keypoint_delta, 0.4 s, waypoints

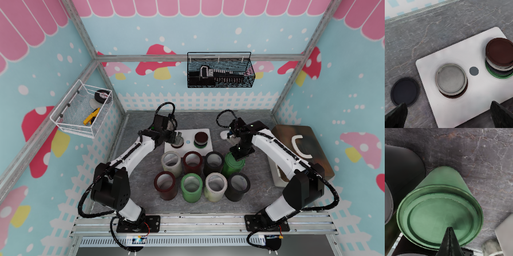R 230 722 382, 0 100 3, 91 -1 41, 0. L -122 718 530, 21 76 62, 94 2 -33, 99. Camera 878, 0 78 63, 100 0 0

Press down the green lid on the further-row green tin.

R497499499500500497500501497 L448512517499474540484474519
